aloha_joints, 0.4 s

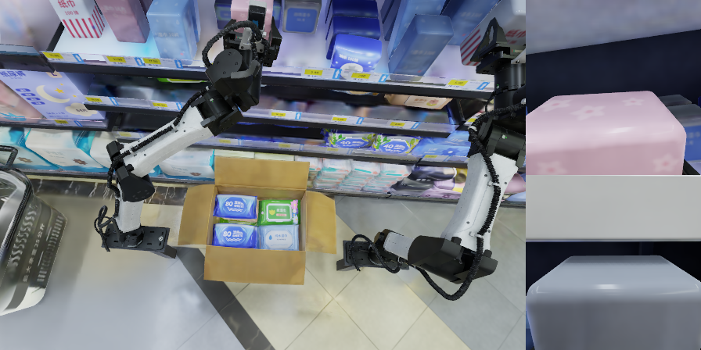R joints -21 72 88 3 -18 6, 374 -488 580, 95 -3 30, -3 -100 0, 72. L joints -56 118 129 10 -54 25, 406 29 532, 98 -2 21, 1 -99 -13, 74. Camera -149 -21 966, 39 1 -92, 7 -100 2
[-0.986, 2.055, 2.245, 0.174, -0.936, 0.434, 0.79, -0.365, 1.259, 1.532, 0.051, -0.323, 0.101, 0.77]

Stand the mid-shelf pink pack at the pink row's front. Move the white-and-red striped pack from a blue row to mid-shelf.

[-0.995, 1.818, 1.995, 0.309, -0.928, 0.454, 0.67, -0.352, 1.046, 1.389, -0.026, -0.333, 0.113, 0.66]
